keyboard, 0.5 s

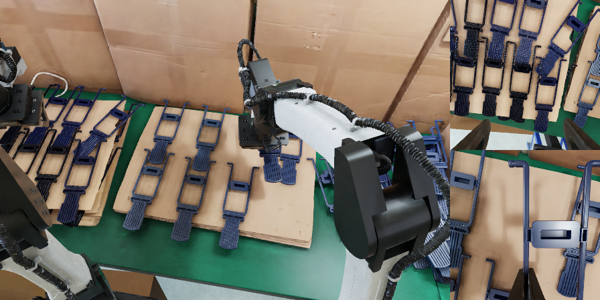R 76 626 496, -5 92 38, 100 3 4, 5. L -387 499 441, -1 94 33, 100 -1 7, 76. Camera 728, 0 80 60, 100 0 0

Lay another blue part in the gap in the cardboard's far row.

R> a36 f34 w53 k2 e7 x5
